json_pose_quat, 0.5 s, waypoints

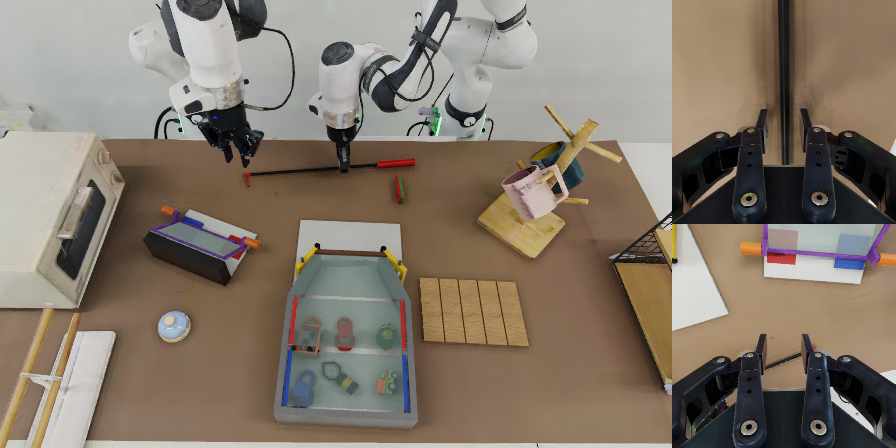R 410 -209 210, 0 0 -100, -33 -94 1, 35. L 251 28 22, -1 7 -100, -100 -7 1, 30. Camera 1060 -9 886, -58 1 -82, 1 100 1
{"right": {"position": [0.410, -0.209, 0.210], "rotation": [0.003, 0.986, -0.168, -0.001], "gripper": 0.035}, "left": {"position": [0.251, 0.028, 0.022], "rotation": [0.020, -0.732, 0.681, 0.027], "gripper": 0.030}}

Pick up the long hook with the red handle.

{"left": {"position": [0.250, 0.030, 0.015], "rotation": [0.025, -0.738, 0.674, 0.023]}}
